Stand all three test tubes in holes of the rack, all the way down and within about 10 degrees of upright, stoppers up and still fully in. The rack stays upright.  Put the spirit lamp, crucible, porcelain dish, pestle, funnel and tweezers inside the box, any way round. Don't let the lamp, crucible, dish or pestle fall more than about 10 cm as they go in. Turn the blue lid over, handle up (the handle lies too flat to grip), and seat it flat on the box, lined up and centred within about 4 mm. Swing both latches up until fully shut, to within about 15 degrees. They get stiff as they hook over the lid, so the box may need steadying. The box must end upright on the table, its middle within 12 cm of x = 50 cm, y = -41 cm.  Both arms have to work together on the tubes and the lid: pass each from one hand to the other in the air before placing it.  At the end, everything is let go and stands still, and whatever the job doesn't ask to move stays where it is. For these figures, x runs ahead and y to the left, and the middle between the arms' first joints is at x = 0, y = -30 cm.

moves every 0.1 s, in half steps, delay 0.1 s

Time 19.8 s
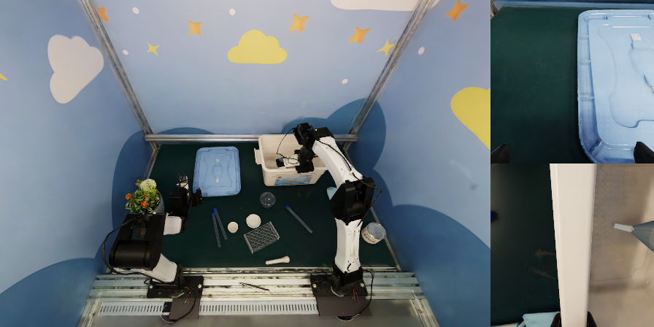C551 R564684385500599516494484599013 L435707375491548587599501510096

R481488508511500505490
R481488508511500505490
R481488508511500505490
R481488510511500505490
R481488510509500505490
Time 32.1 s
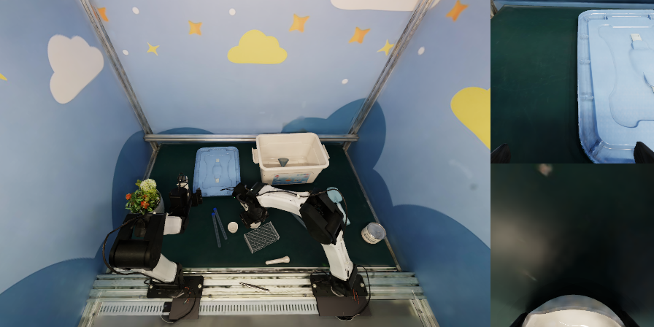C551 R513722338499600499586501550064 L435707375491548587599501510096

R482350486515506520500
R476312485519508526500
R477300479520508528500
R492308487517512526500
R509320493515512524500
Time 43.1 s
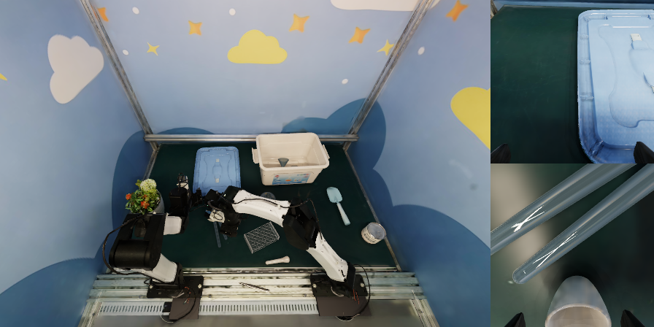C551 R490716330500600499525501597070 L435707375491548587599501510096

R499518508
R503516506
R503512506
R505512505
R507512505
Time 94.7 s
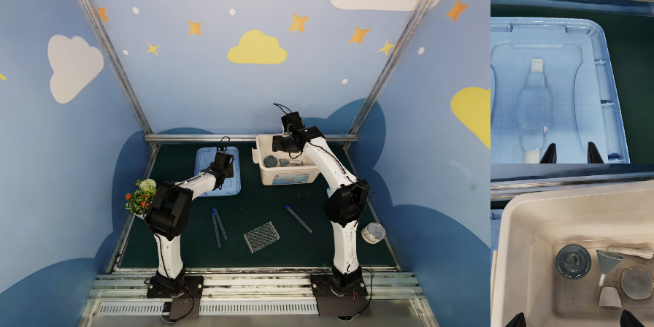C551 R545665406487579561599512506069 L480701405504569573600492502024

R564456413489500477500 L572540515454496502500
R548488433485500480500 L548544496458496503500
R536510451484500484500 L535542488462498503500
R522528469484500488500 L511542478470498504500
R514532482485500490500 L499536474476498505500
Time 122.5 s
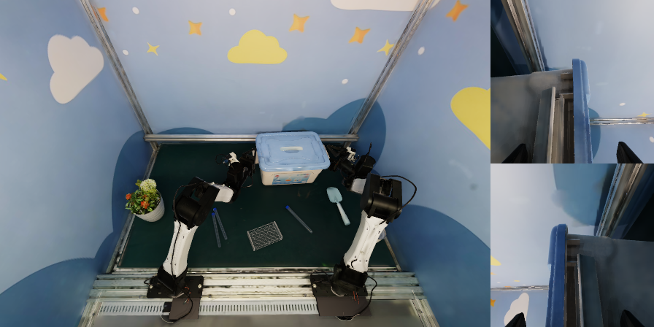C551 R603684416442500581501600500069 L515684411547500588500400500070

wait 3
R499488496 L500490500
R501478496 L500480502
R501468496 L498470502
R503458494 L499456504
R505448491 L496446502
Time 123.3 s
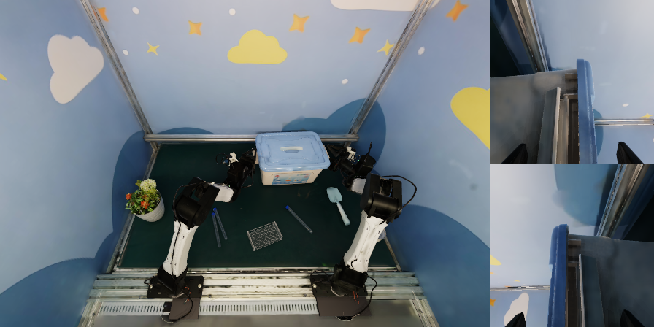C551 R603684416442500581501600500069 L516685411547502588501400502070

R507440491 L492436501
R511438493 L486426500507500495500
R513442494 L482416498509500495500
R511440495 L478410499511500495500
R511440493 L478412499509498495500
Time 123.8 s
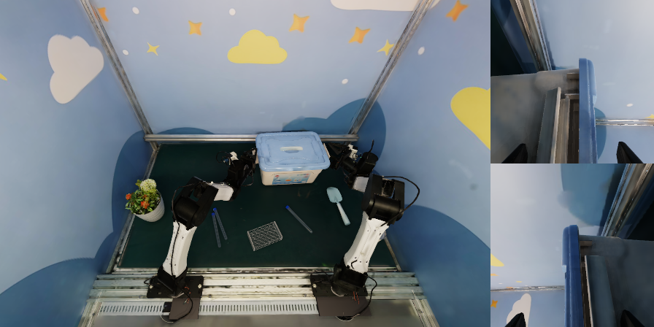C551 R604679417442501581500600499069 L516684412548505588503400504070

R509450491 L482422498509498495500
R505456491 L485426496511498495500
R503462492 L487428496513498492500
R503466492 L487428496513498492500
R503466492 L489428495513498492500
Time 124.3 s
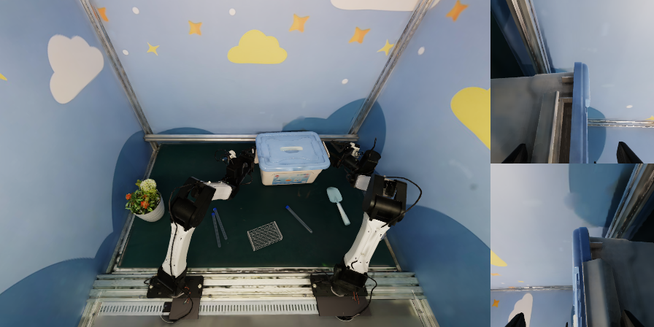C551 R605677417441501581501600499069 L515682412547507588503400506070

R503466492 L487428496513498492500
R503468492 L489430495513500492500
R501476496 L493438495513500492500
R500490498 L499462496509500495500
L502494498
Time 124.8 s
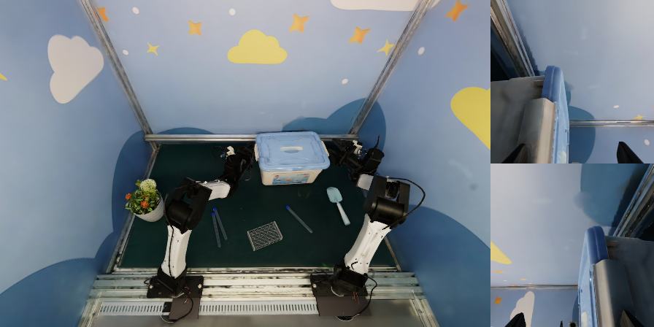C551 R606672416441500581501600501069 L513673412547500588500400500070

R498506500 L504520501
R500506500 L504526501
R500506500 L504528501494502503500
R500506500 L504528501494502503500
R500506500 L504526501494500503500
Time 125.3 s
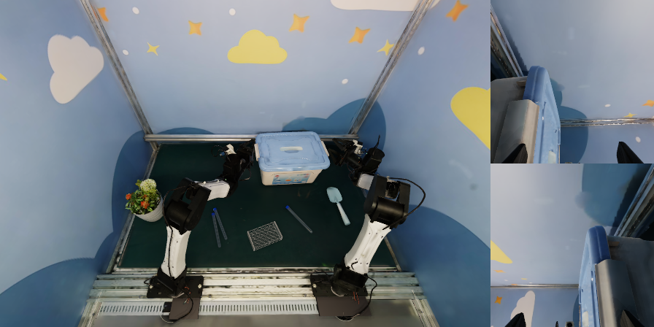C551 R606672416441500581501600501069 L513670411547497588499400497070

R500506500 L502526502494500503500
R502506500 L502526502494500503500
R502506500 L501526504494500503500
R500506500 L500522502
R500506500 L500516500
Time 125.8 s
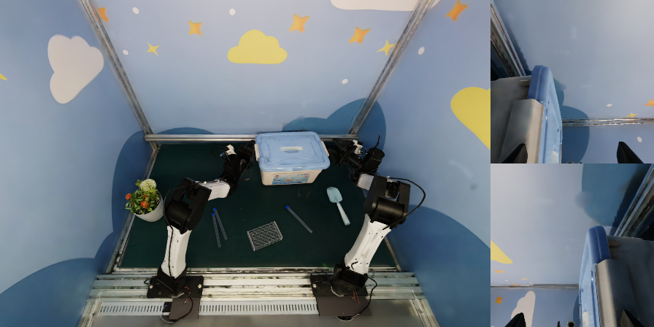C551 R606672416441500581501600501069 L513671412547498588499400498070

R500506500 L502516500
R502506500 L502516500
R500506500 L500516500
R500506500 L500514502
R500504500 L500514500
R500506500 L500514500
R500506500 L500514500
R500504500 L500514500
R500504500 L502514500
R518506502 L482516500
R539508503500500498500 L462518501497500506500
R543514509503492473500 L456524502498508531500
R542520513508486449500 L460514505503516554500
R533536518514476418500 L467490508514526581500
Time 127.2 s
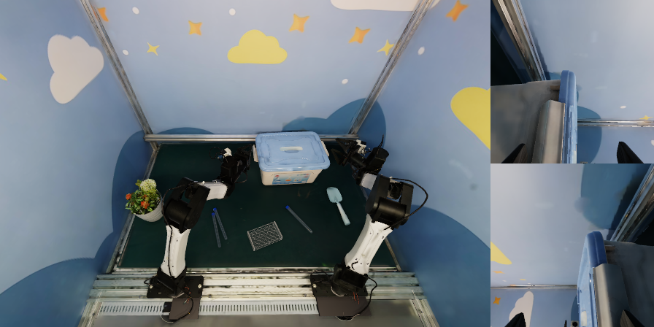C551 R611671416441502581506600502069 L509680412548508587507400505070

R522560515512468400500 L473472507520534598500
R521584509510464388500 L475450509528542609500
R520604501505462380500 L475432509533546615500
R516610496504462374500 L476430505531546615500
R515608490504462369500 L478440501529546615500
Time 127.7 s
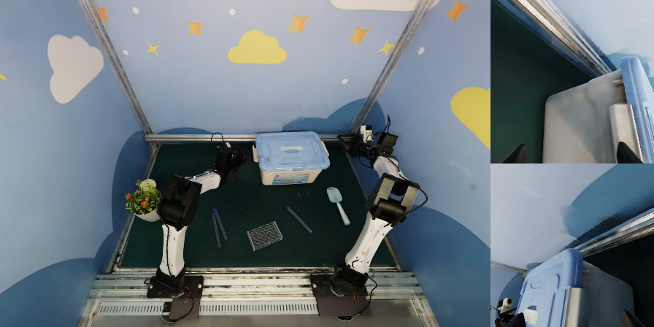C551 R617671421439526575557580519069 L503691414552541575563422499070

R506596485504462371500 L481448496524542612500
R496586482503462377500 L483458496522538608500
R490574483499466397500 L485472496518532596500
R496560486499472413500 L489490493513528587500
R505536491502480435500 L485496494509520569500
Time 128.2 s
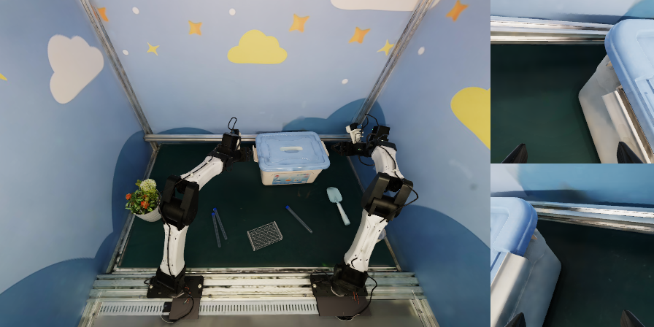C551 R618682421457560567590524537069 L503687415539563567592472472070

R507520493504486449500 L480486501509514553500
R497508492502490469500 L491466505512508535500
R483494494502494482500 L500450512516502518500
R473480497505494489500 L510444513517500510500
R468476498505496493500 L518442514517498504500
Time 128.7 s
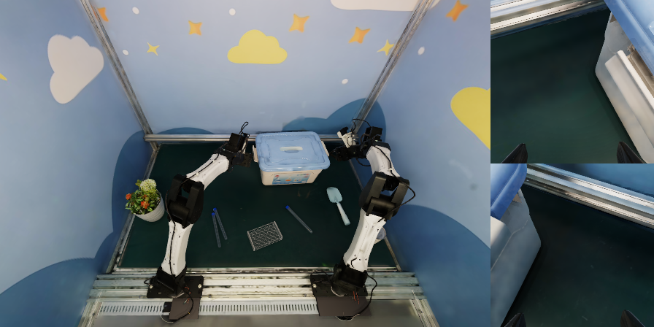C551 R618689419467570564590503543069 L502693412527573562593496464070

R468474498505498495500 L524442515516498502500
R470476500505498495500 L524440515516498500500
R470476500 L530436514518500498500
R470478502 L538432515518500496500
R468478500 L544432515519502494500
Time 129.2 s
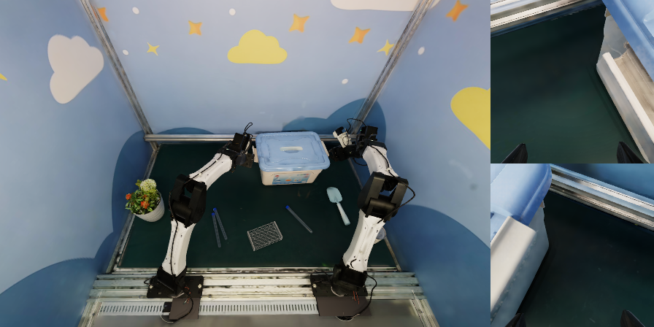C551 R614688419469571564590499545069 L503693412523575562594500465070

R460478501 L550434516519502492500
R462480501504496503500 L550436514519504490500
R462482501503496506500 L550438514521504487500
R466486500503496506500 L550438514520506485500
R466486500503494506500 L550438514520506485500
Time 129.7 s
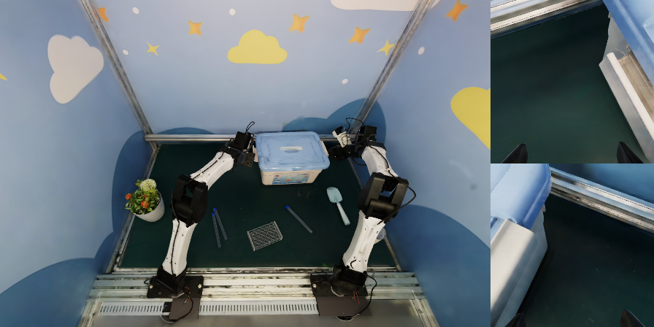C551 R613687419471570565590497543069 L503693412519576562594504467070

R466486500503494506500 L550438514520508485500
R466486500503494506500 L550438514520508485500
R466486500502494504500 L550440514520508485500
R468488500501494504500 L550442512518508484500
R470488500501492504500 L550442512518508484500
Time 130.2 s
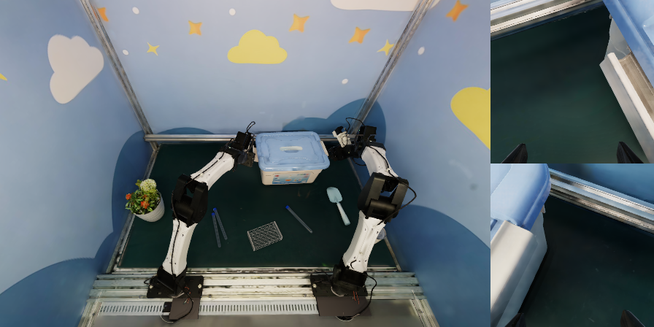C551 R613686419472570566591497542069 L503692412517576562595505468070

R476492499501494504500 L548442512518508484500
R484496498501494506500 L548444512518510484500
R484496498501494506500 L548444510518510484500
R484496498501494506500 L548444510518510484500
R484496498501494506500 L548444510518510484500
R484496498501494506500 L548444510518510484500
R484496498501494506500 L548444510518510484500
R484496498501494506500 L548444510518510484500
R486496498501494506500 L548444510518510484500
R486496498501494506500 L548444510518510484500
R486496498501494506500 L548444510518510484500
R486496498501494506500 L548444510518510484500
R500500500500500500500 L500500500500500500500
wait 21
R494498499 L514490500
R488494498 L524482499
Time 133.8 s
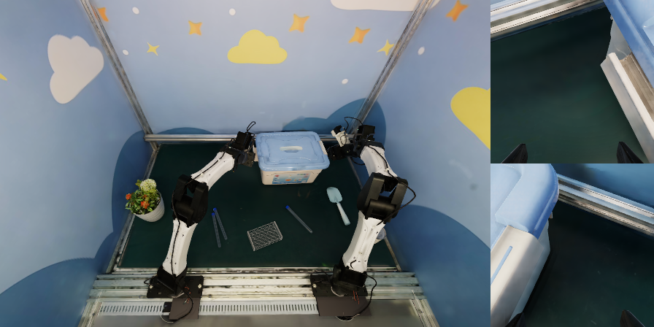C551 R612685419472570566591496542069 L503692412516576563595505469070

R488494498 L534474500
R490496497 L544466498
R490496497 L556460499505504493500
R490498497 L566454498507506489500
R490498497 L574450497508508487500
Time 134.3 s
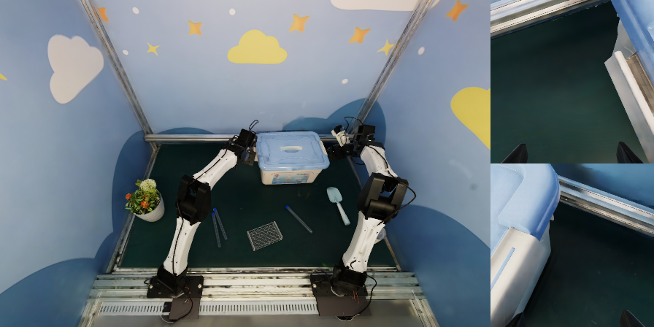C551 R611685419472570566591496542069 L502691412509579561595510472070

R490500497 L582446496510510483500
R490500499 L582450496510514481500
R490500499 L582452496511516478500
R490500499 L582454496513516476500
R490500499 L582454496513518476500
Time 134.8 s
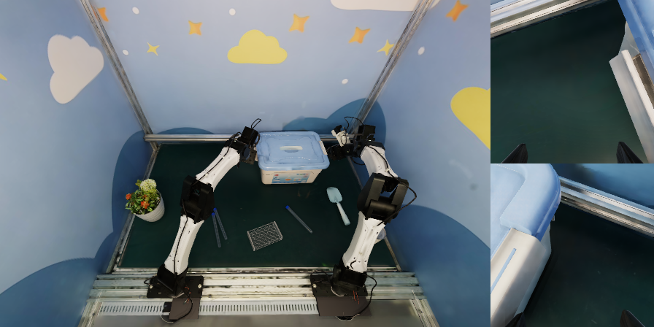C551 R611685419473570566591496541069 L502690413503580559596514475070

R492500499 L570456499513518476500
R494500499 L559458505513518476500
R492500499 L555458505513518476500
R494500499 L549460508513518476500
R494500499 L549458508513518476500
R494500499 L551458508513518476500
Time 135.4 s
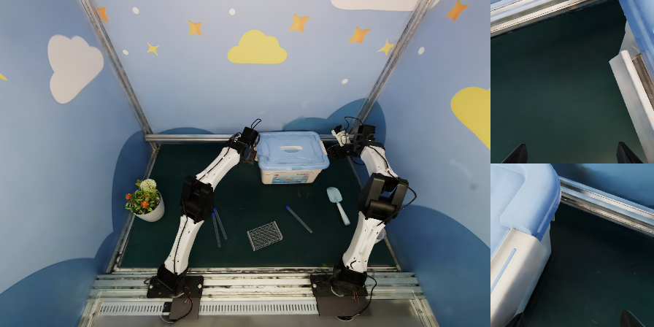C551 R611685419473570566591496541069 L502690413504580559596514475070

R492500499 L549456506513518476500
R492500499 L549456506513516478500
R494500499 L549456508513516478500
R494500499 L549456506513516478500
R494500499 L549456506513516478500
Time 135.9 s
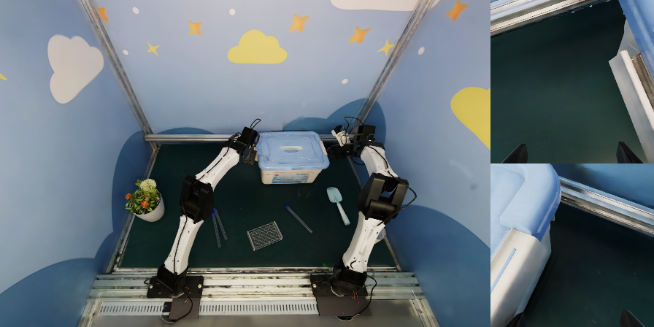C551 R611685419473570566591496541069 L502690413505581559596513475070

R494500499 L549456506513516478500
R494500499 L549456506513516478500
R494500499 L549456506513516478500
R494500499 L549456506513516478500
R492500499 L549454506513516478500
R494500499 L549456506513516478500
R500500500 L500500500500500500500
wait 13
L482498500
L464498499
L463496497501496480500
L463492493503490463500
L468482490505482441500
L471464496509474426500
L476442505513468414500
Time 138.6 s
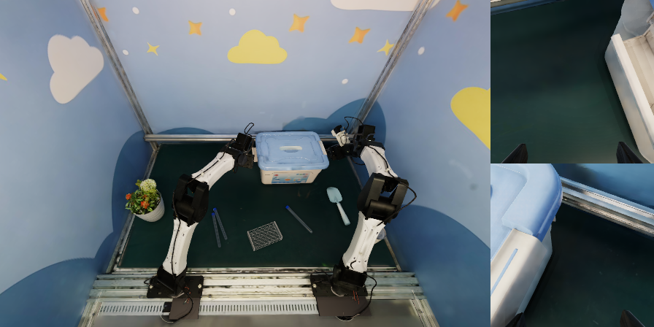C551 R611685419471569566591497542069 L503697409519580557597494476070

R506500501 L476428515517464409500
R508502501 L474424519518460405500
R512502502 L472426522518458405500
R514502502501504496500 L472426522516458403500
R514502502501504496500 L471424522518458403500
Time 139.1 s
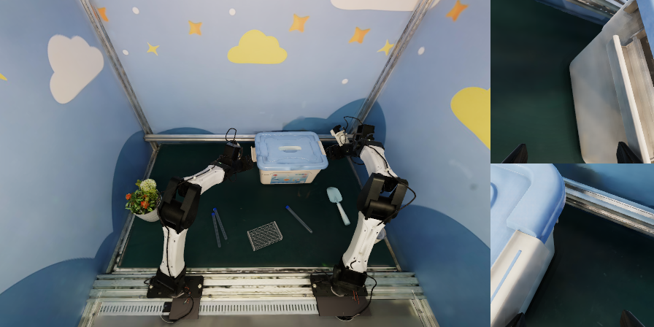C551 R609684418470569565590498543069 L506697406547561564583445492070

R512502502 L469418524518458403500
R512502502 L467408524522456400500
R512502502 L465404527522456400500
R512502502 L467402528525456398500
R512502502 L470412530524458404500
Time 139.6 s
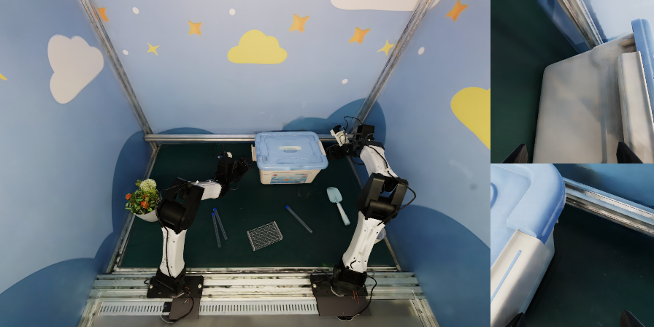C551 R609684418470569565590498543069 L507695405558532575542410505070

R512502502 L467436524517460413500
R512502502 L471462526509466440500
R510502503 L474470532503468463500
R510504503 L481476539502472482500
R510504501 L488476548503474490500
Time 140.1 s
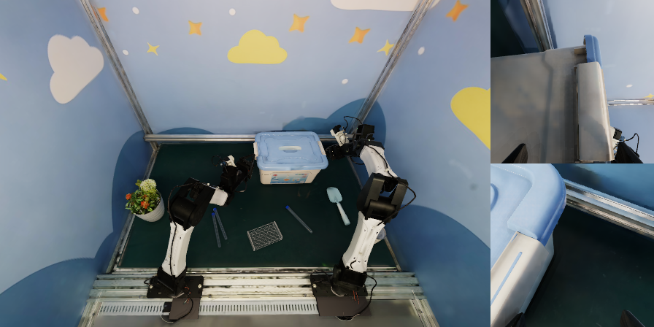C551 R609684419470569566590497544069 L514687405558502582503400501070

R510506499 L484482550501474496500
R510506499 L478498547498476498500
R510506497 L465510543494476503500
R510504497 L468512536492480503500
R508504497 L470512530492482503500
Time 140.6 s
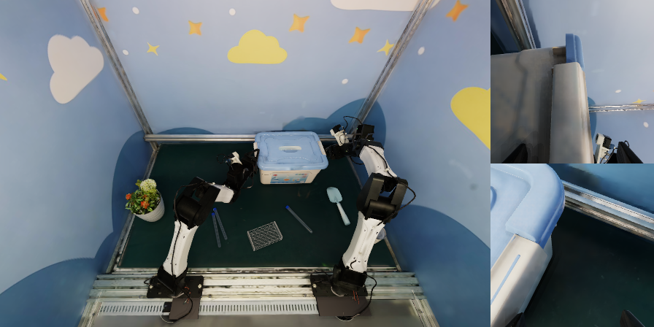C551 R610684419471569567590496543069 L519682409554497584498400497070

R508504497 L469512526494484503500
R508504497 L469512524494486503500
R508504497 L469512522494486503500
R508502497 L469512522494488503500
R508502497 L469512522494488503500
R506502497 L470512520494488503500
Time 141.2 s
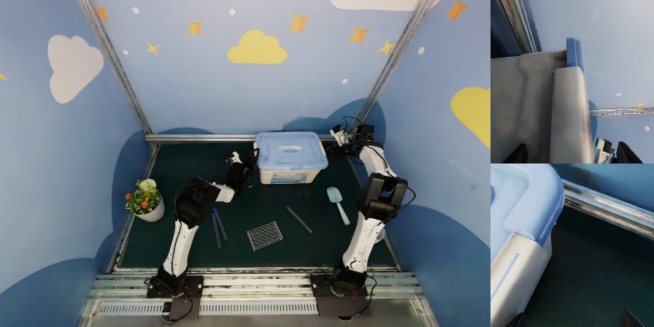C551 R610684419471569566590496543069 L519682410552497585498400498070

R506500497 L474512517494488503500
R504500499 L477510513496490502500
L479506511498492502500
L483504508
L487502506
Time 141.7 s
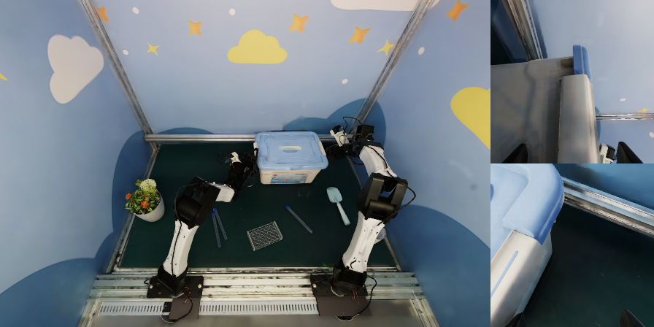C551 R610685419471570566590497543069 L517684411549500587500400500070

L494500503
hold
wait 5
L502490498
L502480498
L499470496
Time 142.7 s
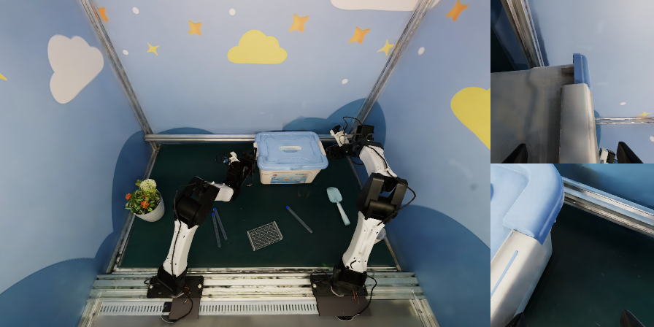C551 R610685419471570566590497543069 L516684412548500588500400500070

L499458496
L497444494
L495430495506502497500
L491416495507502495500
L487410494509502495500
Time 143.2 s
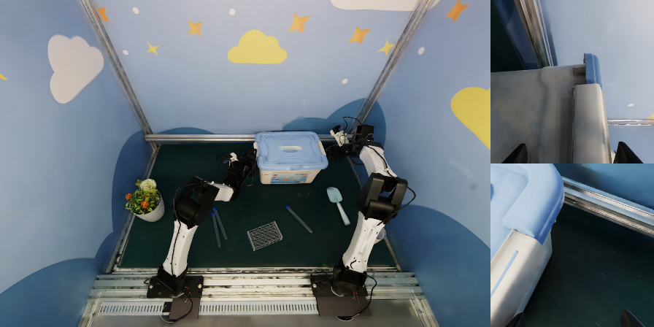C551 R610685419471570566590497543069 L516686412548505588502400504070

L485414496509500495500
L485422496509502495500
L489434495508502497500
L493442495508502497500
L495446493508502497500
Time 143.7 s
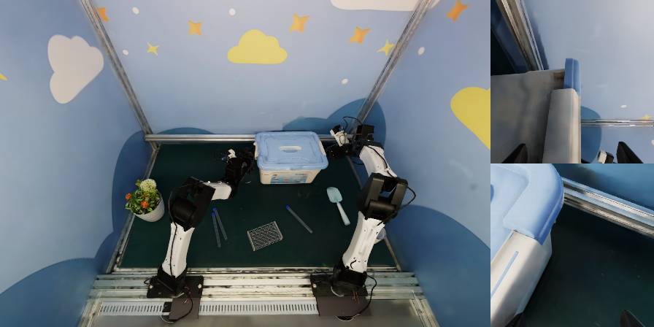C551 R610684419471569566590497543069 L514680412547504588502400503070

L497444492507502495500
L497442492509502495500
L497442492509502495500
L497446494509502495500
L498464496506502497500
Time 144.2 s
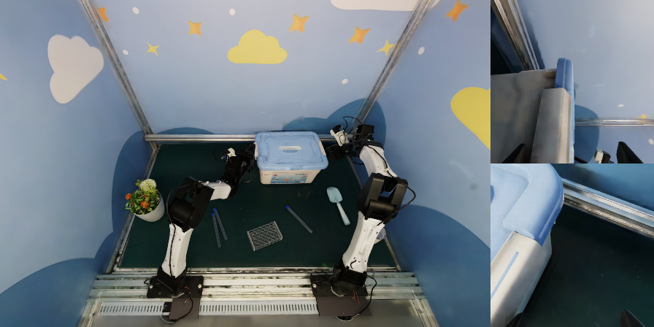C551 R610684419471569566590496543069 L514677412547502588501400502070

L501480496
L503490496
L505494495
L505494495
L506494497
L506494497
L504494498
L504494498
L504494498
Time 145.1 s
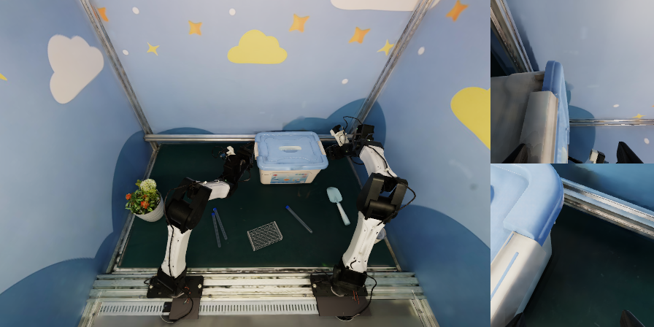C551 R610684419471569566590496543069 L513674412547501588501400501070

L502494498
L500494498
L500494500
L500494500
L500494500
L500494500
L500494500
L500494500
L500494500
L500494500
L482496500
L464496499
L451496498
L440508502499498504500
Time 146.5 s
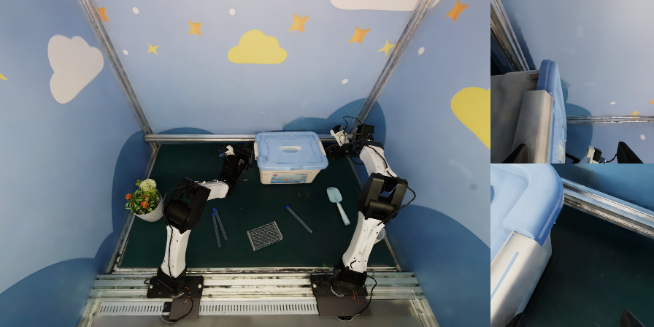C551 R610684419471569566590496543069 L512671411549498587499400498070

L445538511494502529500
L456568516491508554500
L464586519490514582500
L470596520488518600500
L472596522490520610500
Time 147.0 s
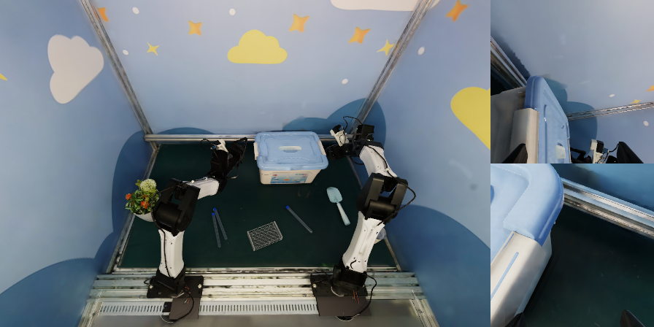C551 R610684419471569566590496543069 L503667412555501584517402490070

L470594520490522614500
L468602514489524616500
L463612511487524619500
L466618504485522619500
L470626500483520617500
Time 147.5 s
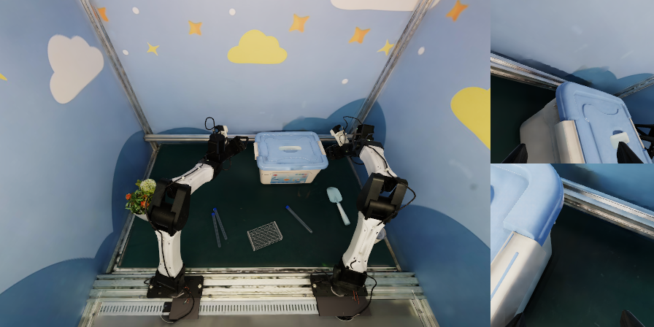C551 R610684419471569566590496543069 L500667417557526578566429475070

L479638497478518614500
L487654496476516612500
L493666491471512602500
L490668485470510595500
L480652484470504578500
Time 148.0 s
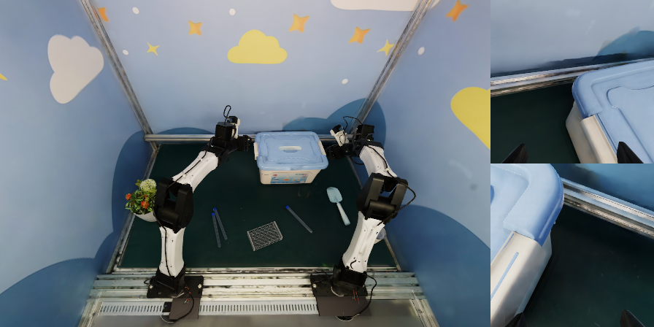C551 R610684419471569566590496543069 L503667418546548575589474462070

L472634487472500564500
L467620492474496550500
L467612494475496541500
L471610494474494534500
L475608493473494528500
